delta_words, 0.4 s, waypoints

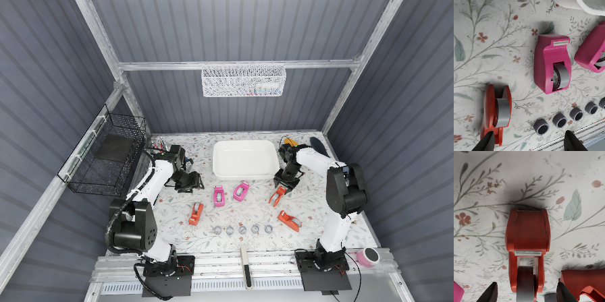R 252 819 427, -16 97 -18, 75 0 -66, 49. L -148 749 396, 42 91 4, 91 -42 1, 59. Camera 886, -1 77 63, 100 1 0

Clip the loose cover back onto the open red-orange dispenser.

R right 45 up 40 away 10 cw 10 open 1 L left 60 down 2 tipnear 9 ccw 7 tipright 1 open 1
